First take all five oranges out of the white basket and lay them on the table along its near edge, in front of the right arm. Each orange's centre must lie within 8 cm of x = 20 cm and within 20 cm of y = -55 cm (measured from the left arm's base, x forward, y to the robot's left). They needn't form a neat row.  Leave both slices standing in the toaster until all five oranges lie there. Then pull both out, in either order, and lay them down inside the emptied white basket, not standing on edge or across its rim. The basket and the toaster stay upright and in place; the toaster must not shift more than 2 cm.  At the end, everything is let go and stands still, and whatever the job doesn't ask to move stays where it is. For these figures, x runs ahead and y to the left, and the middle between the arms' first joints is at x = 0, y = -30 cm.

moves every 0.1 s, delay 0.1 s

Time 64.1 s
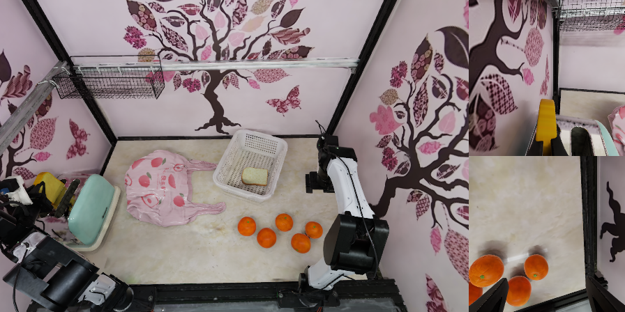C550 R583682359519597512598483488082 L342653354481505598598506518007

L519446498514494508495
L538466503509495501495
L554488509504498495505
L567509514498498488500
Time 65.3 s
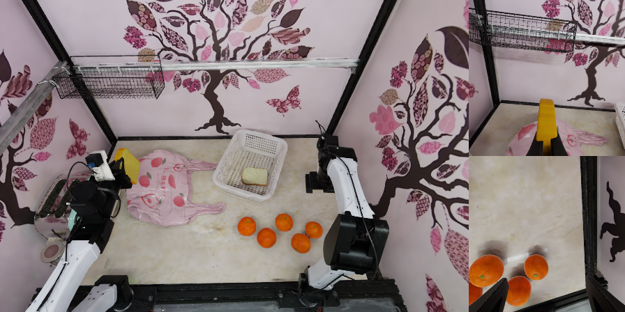C550 R583682359519597512598483488082 L415646371499508600599488502007

L554522534491490480500
L556518533493492480500
L560514534495493479500
L563514535495495479500
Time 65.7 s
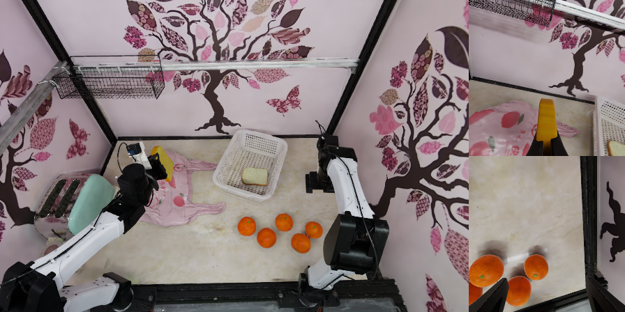C550 R583682359519597512598483488082 L438654383501521598596473505007

L567515536495496479500
L568517535494497479500
L570519535493498479500
L571523534492499480500
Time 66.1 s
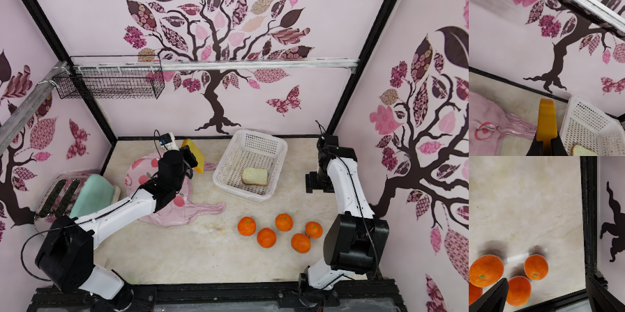C550 R583682359519597512598483488082 L464658396509525596589455504007

L572527534490500481500
L573530533490500482500
L575532532489501482500
L575537532488502483500
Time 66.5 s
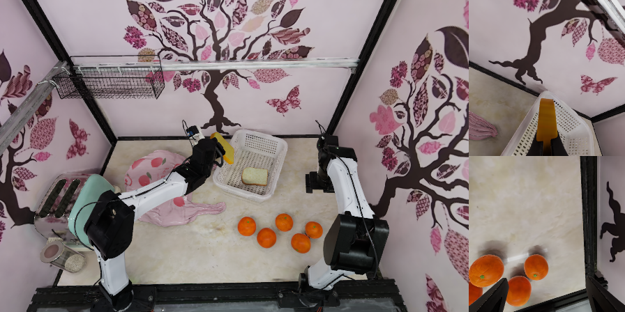C550 R583682359519597512598483488082 L489662409517528594579438504007

L575543532487503483500
L565558531488503486500
L557573529488503489500
L539586523489502493500
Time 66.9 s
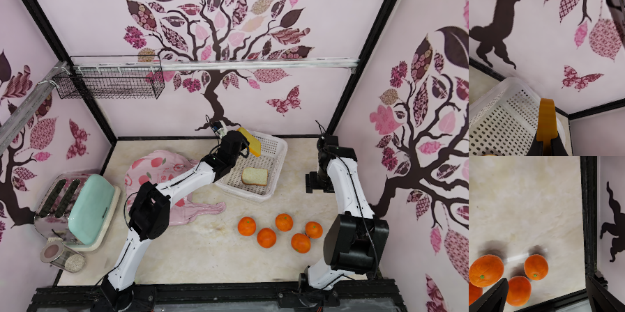C550 R583682359519597512598483488082 L512671421527529592566425504007

L527588520490501496500
L515580514492500497500
L511565512495500497500
L508550508498500497500
